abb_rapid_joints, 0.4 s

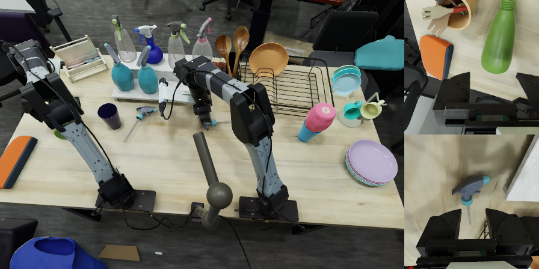R joints 40 127 110 -76 13 -58, 349 -14 77, 11 -20 -97, 98 16 8, 48. L joints 41 132 124 -91 -18 25, 271 558 100, -32 13 -94, 21 -95 -21, 92. Camera -186 -20 849, 49 2 -87, 7 -100 1
T_ROB_R: MoveAbsJ [40.2,127.3,110.4,-76.3,13.4,-58.1], vmax, fine, tool0;
T_ROB_R: g_MoveTo 48.2;
T_ROB_L: MoveAbsJ [41.0,132.3,124.1,-91.2,-17.6,25.1], vmax, fine, tool0;
T_ROB_L: g_MoveTo 91.9;

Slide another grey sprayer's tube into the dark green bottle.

T_ROB_R: MoveAbsJ [39.8,128.6,110.9,-79.1,12.9,-58.8], vmax, fine, tool0;
T_ROB_R: g_MoveTo 47.9;
T_ROB_L: g_MoveTo 92.7;
